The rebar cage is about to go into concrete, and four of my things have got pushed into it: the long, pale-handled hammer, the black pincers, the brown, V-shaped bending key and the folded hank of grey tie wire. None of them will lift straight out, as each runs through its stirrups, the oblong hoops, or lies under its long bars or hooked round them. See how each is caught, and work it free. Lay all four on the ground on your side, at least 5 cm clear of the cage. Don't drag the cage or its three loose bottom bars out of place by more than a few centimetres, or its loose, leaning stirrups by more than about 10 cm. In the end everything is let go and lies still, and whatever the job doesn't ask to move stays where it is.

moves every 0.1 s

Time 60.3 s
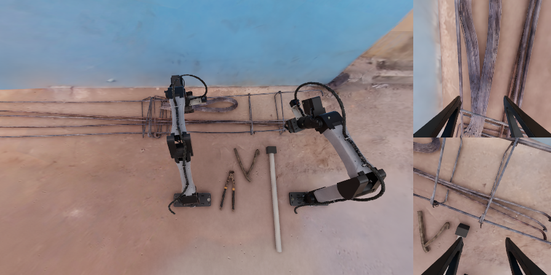C576 R602728326487595528594503534069 L474747363529593522511520403070

L501497501
L500497501
L500498500
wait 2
L505512504501500500500
L510525508
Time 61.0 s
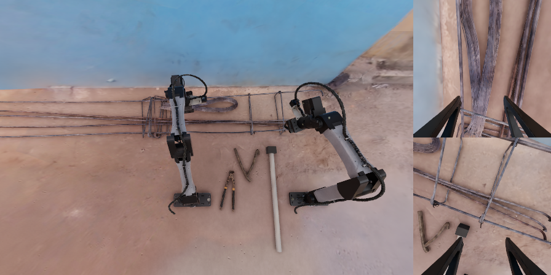C576 R602728326487595528594503534069 L474747364530593523511521403070

L516538512501501500500
L519546514
L517544512
L511539508
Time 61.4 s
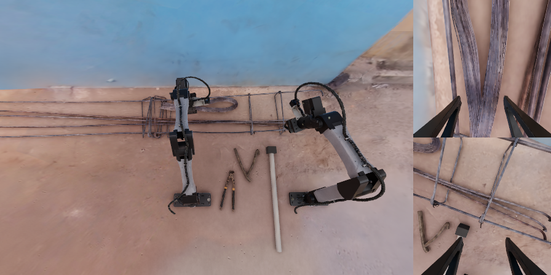C576 R602728326487595528594503534069 L479758366530593522509520403070

L504524505
L502514504
L501509503
L501510500
